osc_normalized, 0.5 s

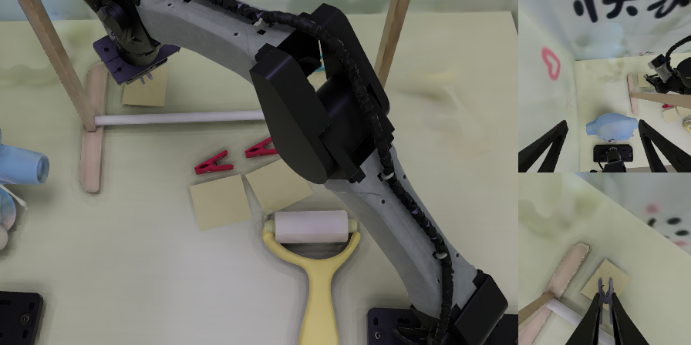R 376 129 60, 33 27 -91, 63 -77 0, 16. L 274 351 322, 49 0 -87, -1 -100 -1, 93. Camera -100 -87 703, 43 3 -90, 5 -100 -1

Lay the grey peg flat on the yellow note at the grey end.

[0.006, -0.008, -0.135, -0.009, -0.004, -0.005, 0.80, 0.000, 0.000, 0.000, 0.000, 0.000, 0.000, -1.00]
